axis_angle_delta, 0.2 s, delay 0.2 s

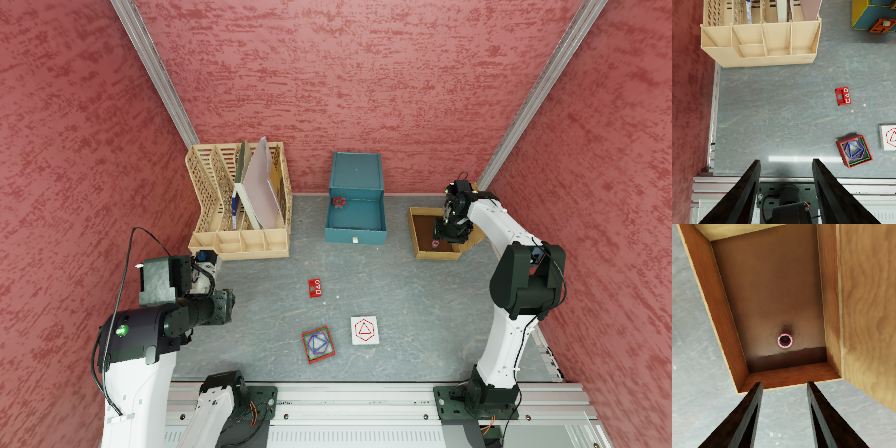R 455 -315 91, 20 -4 -98, -19 -98 0, 45. L 177 321 234, 51 0 -86, 1 -100 1, 56. Camera -47 59 799, 63 -1 -78, 0 -100 1

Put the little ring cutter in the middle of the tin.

right position: 0.8 -0.3 -1.8; rotation: -0.78 0.27 -0.56 0.6; gripper: 4.4
left position: 0.0 0.0 0.0; gripper: 5.7
